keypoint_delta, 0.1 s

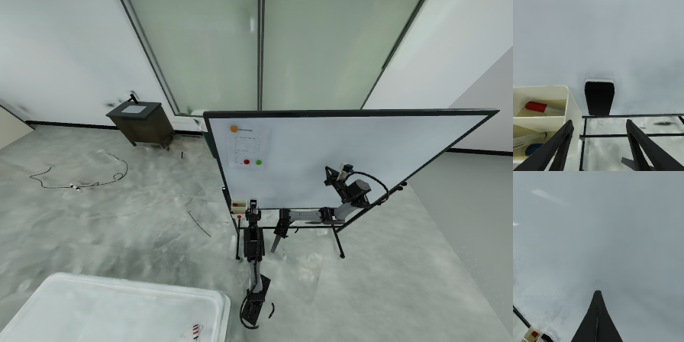R 388 614 522, -31 -9 95, 93 19 33, 0. L -28 1040 483, -2 36 93, 100 3 1, 72. Camera 2046, 0 77 64, 100 0 0

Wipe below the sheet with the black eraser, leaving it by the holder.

R491494500491503497500504500 L501500498505503498496505498
